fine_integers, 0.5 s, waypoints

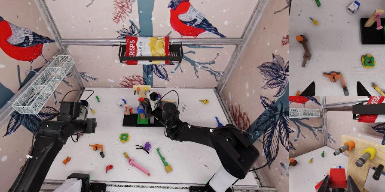R 379 26 247, 71 70 1, 70 -71 1, 25. L 248 294 213, 59 -1 -80, 0 -100 1, 60. Camera -120 -6 802, 70 4 -72, 3 -100 -2
37942,2615,24729,-17480,-7300,-17806,2516,24782,29396,21325,29738,133,9788,5961

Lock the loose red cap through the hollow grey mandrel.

37719,2474,23951,-17632,-7411,-17640,1422,24777,29395,21312,29745,124,9763,5980
